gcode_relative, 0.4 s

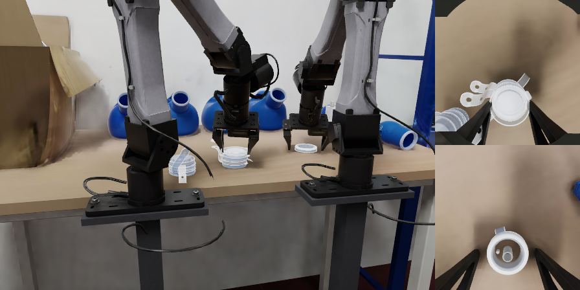R 315 -241 15, 40 -13 -91, -30 -96 1, 90. L 215 -11 46, 41 -9 -91, -26 -97 -2, 61. Camera -577 173 276, 95 -17 -26, -17 -98 0

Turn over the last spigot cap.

T1 G91 G1 X-0.5 Y0.1 Z-0.7 A-0.3 B-0.1 C0.2 S49.5
T2 G91 G1 X0.9 Y-0.5 Z0.1 A-0.1 B-0.1 C0.0 S50.1
